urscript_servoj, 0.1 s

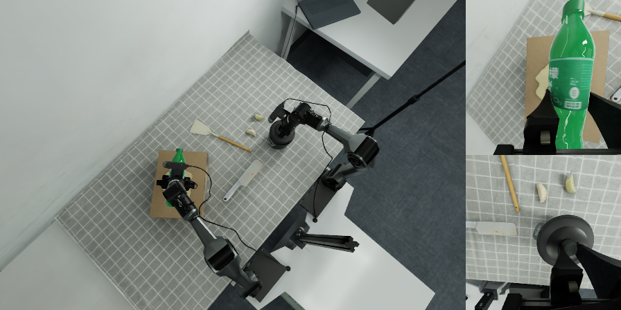R joints -1 88 -67 1 65 -6, 310 -298 150, 13 1 -99, 10 -99 1, 26. L joints -9 116 -113 -5 67 44, 493 195 190, 37 -14 -92, -76 -62 -21, 57. Camera 184 188 1273, 18 -20 -96, -74 -67 0
servoj([-0.0222, 1.5426, -1.1724, 0.0144, 1.1350, -0.1047]) # right
rq_move(189) # right
servoj([-0.1625, 2.0252, -1.9690, -0.0889, 1.1686, 0.7691]) # left
rq_move(110) # left

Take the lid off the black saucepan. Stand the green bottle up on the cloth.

servoj([-0.0385, 1.5531, -1.1857, 0.0132, 1.1359, -0.1275]) # right
rq_move(255) # right
servoj([-0.1566, 2.0165, -1.9541, -0.0871, 1.1427, 0.7583]) # left
rq_move(213) # left
